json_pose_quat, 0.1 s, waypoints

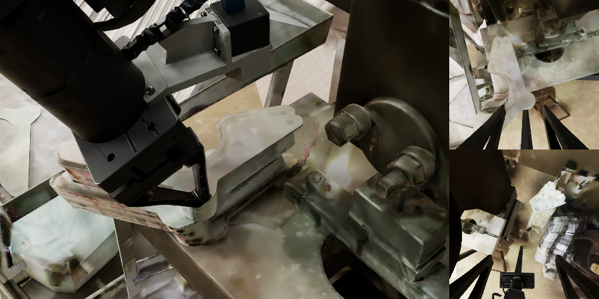R 279 -352 303, 47 1 -88, 1 -100 -1, 93. L 250 144 111, 40 -29 -87, -59 -81 0, 57. Camera -26 -47 460, 62 34 -70, 49 -87 0
{"right": {"position": [0.279, -0.352, 0.303], "rotation": [0.005, -0.970, -0.004, -0.245], "gripper": 0.093}, "left": {"position": [0.250, 0.144, 0.111], "rotation": [0.080, 0.920, -0.298, 0.242], "gripper": 0.057}}

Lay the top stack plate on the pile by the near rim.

{"right": {"position": [0.279, -0.351, 0.303]}, "left": {"position": [0.256, 0.141, 0.099], "rotation": [0.079, 0.922, -0.292, 0.241]}}
